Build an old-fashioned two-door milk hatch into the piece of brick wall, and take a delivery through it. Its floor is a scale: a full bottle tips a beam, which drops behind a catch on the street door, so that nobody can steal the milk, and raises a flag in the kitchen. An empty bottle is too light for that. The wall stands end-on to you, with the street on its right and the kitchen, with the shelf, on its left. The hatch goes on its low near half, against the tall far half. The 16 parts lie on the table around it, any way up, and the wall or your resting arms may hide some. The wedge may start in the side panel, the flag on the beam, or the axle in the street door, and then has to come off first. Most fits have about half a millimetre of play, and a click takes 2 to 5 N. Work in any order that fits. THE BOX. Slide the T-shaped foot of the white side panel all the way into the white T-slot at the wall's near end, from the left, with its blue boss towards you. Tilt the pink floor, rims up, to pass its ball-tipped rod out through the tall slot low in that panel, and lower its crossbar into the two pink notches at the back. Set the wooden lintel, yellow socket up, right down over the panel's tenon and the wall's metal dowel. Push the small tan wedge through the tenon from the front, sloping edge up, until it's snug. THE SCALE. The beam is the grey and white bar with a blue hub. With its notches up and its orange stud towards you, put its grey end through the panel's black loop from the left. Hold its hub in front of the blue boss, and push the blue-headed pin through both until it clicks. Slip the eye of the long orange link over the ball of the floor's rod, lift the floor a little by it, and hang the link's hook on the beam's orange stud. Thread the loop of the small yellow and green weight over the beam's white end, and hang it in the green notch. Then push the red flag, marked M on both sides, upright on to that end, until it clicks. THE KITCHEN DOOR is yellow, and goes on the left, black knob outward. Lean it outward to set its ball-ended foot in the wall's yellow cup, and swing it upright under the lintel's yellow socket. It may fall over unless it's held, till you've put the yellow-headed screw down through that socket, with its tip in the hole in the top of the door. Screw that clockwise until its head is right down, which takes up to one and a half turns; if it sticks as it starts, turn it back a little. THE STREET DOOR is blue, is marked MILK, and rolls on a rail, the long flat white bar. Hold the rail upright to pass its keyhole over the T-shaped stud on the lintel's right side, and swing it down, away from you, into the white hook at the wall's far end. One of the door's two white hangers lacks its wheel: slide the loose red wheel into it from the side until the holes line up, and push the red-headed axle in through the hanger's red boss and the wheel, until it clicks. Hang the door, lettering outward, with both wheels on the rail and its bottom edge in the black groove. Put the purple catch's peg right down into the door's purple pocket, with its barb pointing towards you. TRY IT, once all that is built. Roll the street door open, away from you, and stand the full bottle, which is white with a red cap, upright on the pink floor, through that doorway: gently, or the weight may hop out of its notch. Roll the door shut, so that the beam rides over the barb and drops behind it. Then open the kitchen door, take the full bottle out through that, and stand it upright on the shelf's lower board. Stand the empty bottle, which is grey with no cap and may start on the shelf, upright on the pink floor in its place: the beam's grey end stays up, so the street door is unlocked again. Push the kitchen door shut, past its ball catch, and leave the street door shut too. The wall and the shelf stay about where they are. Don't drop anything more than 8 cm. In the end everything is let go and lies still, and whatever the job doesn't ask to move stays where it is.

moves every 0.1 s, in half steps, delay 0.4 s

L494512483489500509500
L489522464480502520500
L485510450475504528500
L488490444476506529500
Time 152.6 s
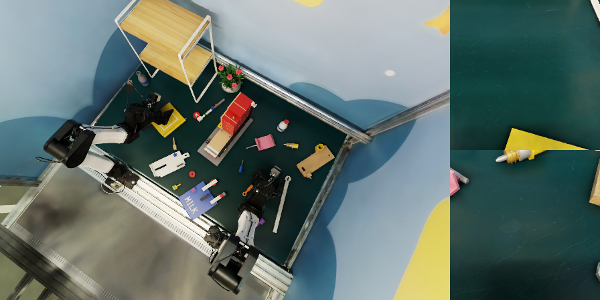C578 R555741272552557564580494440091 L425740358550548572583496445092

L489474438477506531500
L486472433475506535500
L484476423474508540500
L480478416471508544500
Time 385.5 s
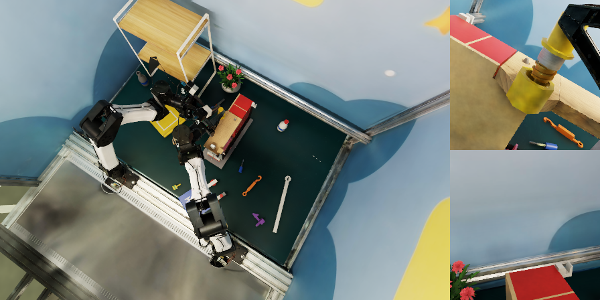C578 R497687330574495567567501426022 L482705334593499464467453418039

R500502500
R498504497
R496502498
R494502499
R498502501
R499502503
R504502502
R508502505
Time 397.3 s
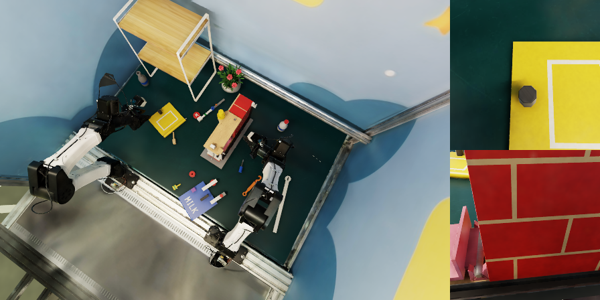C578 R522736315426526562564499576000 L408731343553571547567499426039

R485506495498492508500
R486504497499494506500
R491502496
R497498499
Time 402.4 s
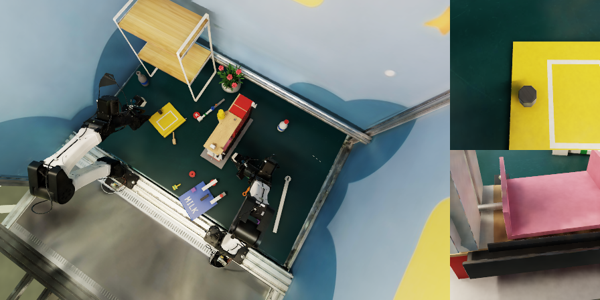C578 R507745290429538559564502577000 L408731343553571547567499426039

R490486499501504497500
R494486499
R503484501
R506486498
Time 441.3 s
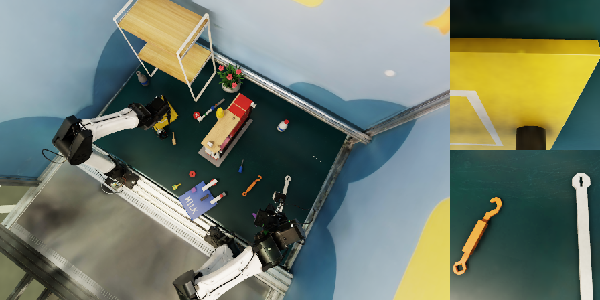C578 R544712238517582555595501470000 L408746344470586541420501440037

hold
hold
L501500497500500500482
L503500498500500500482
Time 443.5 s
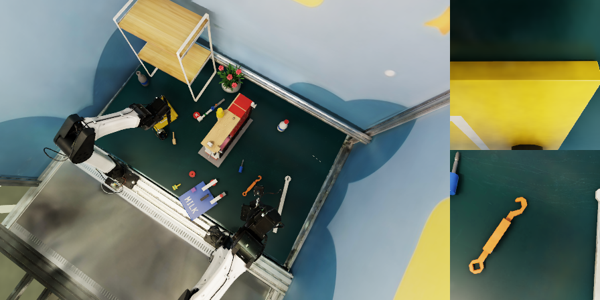C578 R531714244523581553597483483000 L408748344470587540420500441017

R482490521501508468500
R486490523503508467500
R479494527502504466500
R465494531501496468500
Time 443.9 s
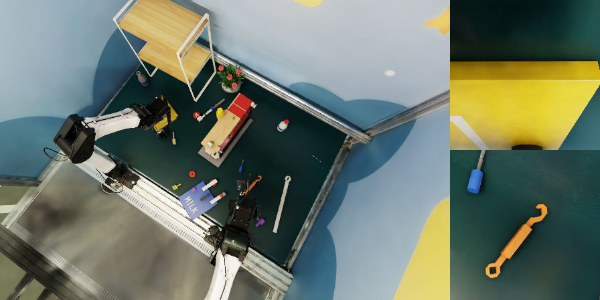C578 R523716247528581551596472492000 L408748344470587540420500441017

R461494536503494467500
R460490542505494466500
R458482546507492470500
R454478555507490470500
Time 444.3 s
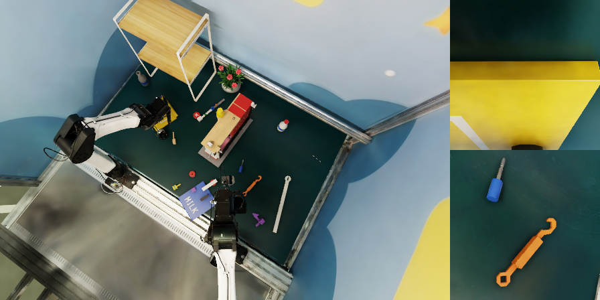C578 R513717251536578551590457503000 L408748344470587540420500441017

R454470565508488469500
R459472562510488470500
R460476568508486469500
R461476572507484467500
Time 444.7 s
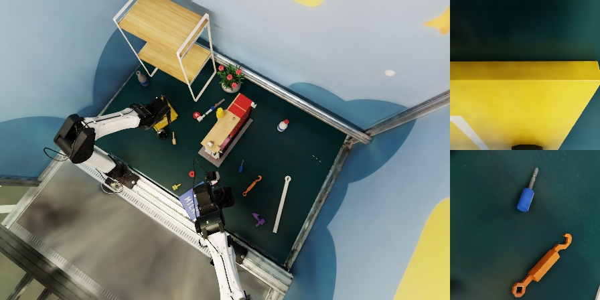C578 R504722255541577549582445517000 L408748344470587540420500441017

R462476571506482468500
R457476574505480466500
R457478577503478463500
R459478573502480466500
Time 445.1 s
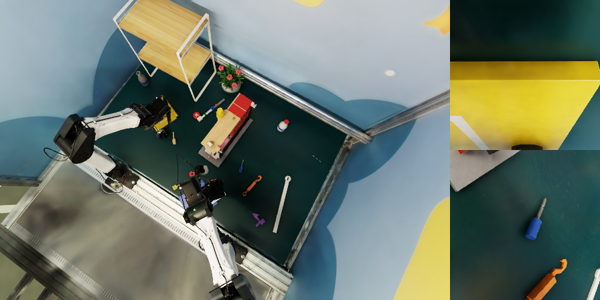C578 R496723263546573551572436527000 L408748344470587540420500441017

R457480574500480462500
R457480574500480460500
R460480571501480461500
R457484570500480462500
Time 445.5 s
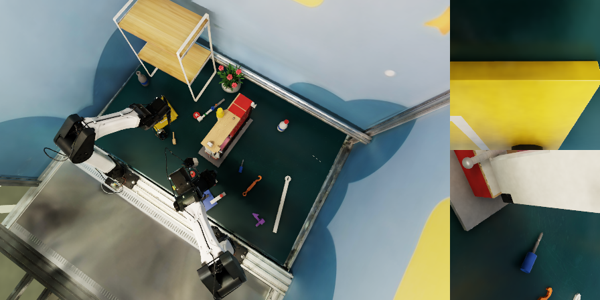C578 R490724272549569553561429536000 L408748344470587540420500441017

R456484573500480462500
R453482575501480464500
R450488574501480464500
R449490573499480465500
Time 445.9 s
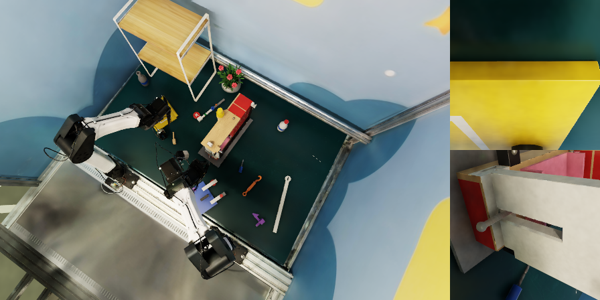C578 R482726283553564556544423546000 L408748344470587540420500441017

R454488565501484468500
R471484544504490476500 L496476490489500498490
R490480521505494482500 L493452478478502495490
R499478510506498487500 L498446482469500482490
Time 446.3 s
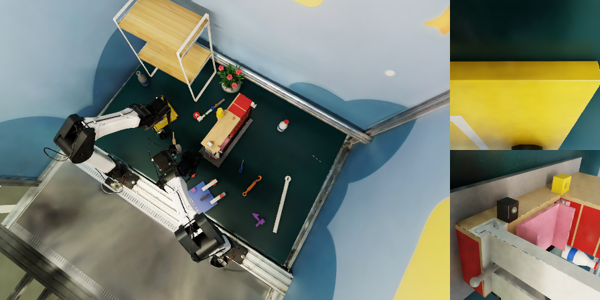C578 R475727294555559559528420553000 L408748344470587540420500441017

R498478508507500489500 L504448491466500469490
R498480508508500490500 L508452495465496460490
R498478508508500490500 L517454494463496457490
R499484506506500491500 L538452481462494455490
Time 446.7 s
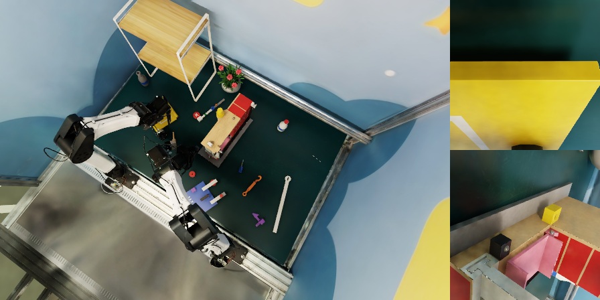C578 R470728300555556561519420556000 L408746343471589534419497441017

R499488506504500495500 L551450472461494454490
R499496503 L567452460462494458490
L575458450462494463490
L574462448465494468490
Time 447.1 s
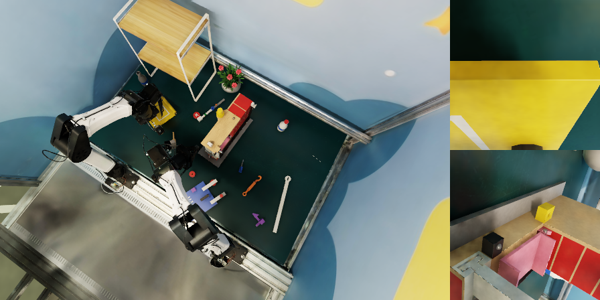C578 R470727300557554562517418555000 L409740343485597517423499436017

L578460448467494467490
L582456450469494465490
L579456457471494466490
L583454459470494464490
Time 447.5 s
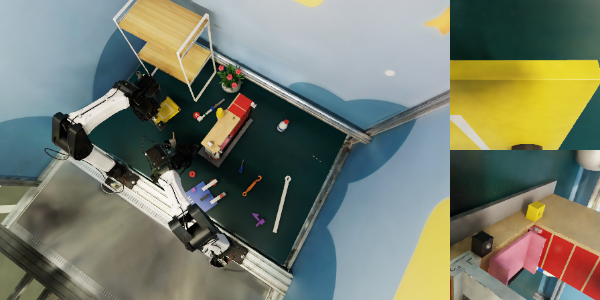C578 R470725301558552563515417554000 L416734340501600502425502434017

L587454459468494461490
L576460466473496465490
L577462465470496460490
L583462466468496457490
